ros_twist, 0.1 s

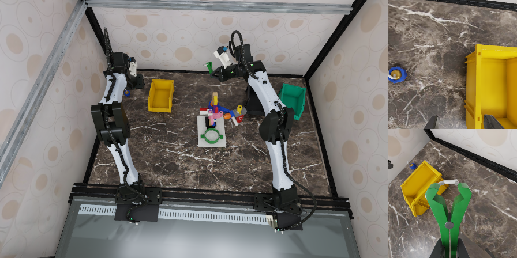R 549 -4 206, 33 74 -58, 68 -62 -40, 12. L 519 363 147, 51 -12 -85, 3 -99 15, 46. Camera -156 48 978, 46 3 -89, 5 -100 0

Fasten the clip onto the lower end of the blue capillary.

right_twist: {linear: {x: -0.040, y: 0.058, z: -0.018}, angular: {x: 0.08, y: 0.16, z: -0.20}}
right_gripper: {position: 0.000}
left_twist: {linear: {x: -0.039, y: -0.150, z: 0.141}, angular: {x: -0.19, y: -0.26, z: -0.24}}
left_gripper: {position: 0.046}
